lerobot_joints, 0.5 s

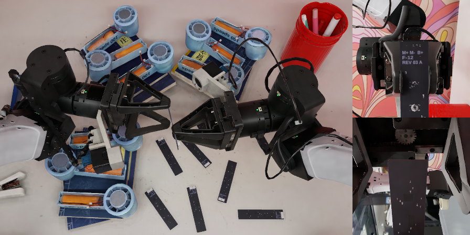R joints 27 89 33 55 -74 90, 219 -18 211, -18 98 0, -2 -1 -100, 19. L joints -24 96 41 52 77 92, 252 12 212, -19 -98 -1, -1 1 -100, 75. Camera -2 -3 711, 44 -2 -90, -2 -100 1
{"right_j1.pos": 26.7, "right_j2.pos": 89.3, "right_j3.pos": 33.3, "right_j4.pos": 55.3, "right_j5.pos": -74.3, "right_j6.pos": 90.2, "right_grip.pos": 20, "left_j1.pos": -24.4, "left_j2.pos": 95.8, "left_j3.pos": 41.5, "left_j4.pos": 51.8, "left_j5.pos": 76.8, "left_j6.pos": 91.9, "left_grip.pos": 81}

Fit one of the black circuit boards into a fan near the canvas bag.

{"right_j1.pos": 26.7, "right_j2.pos": 89.3, "right_j3.pos": 33.3, "right_j4.pos": 55.3, "right_j5.pos": -74.3, "right_j6.pos": 90.2, "right_grip.pos": 0, "left_j1.pos": -24.8, "left_j2.pos": 96.9, "left_j3.pos": 42.1, "left_j4.pos": 52.6, "left_j5.pos": 75.3, "left_j6.pos": 91.6, "left_grip.pos": 79}
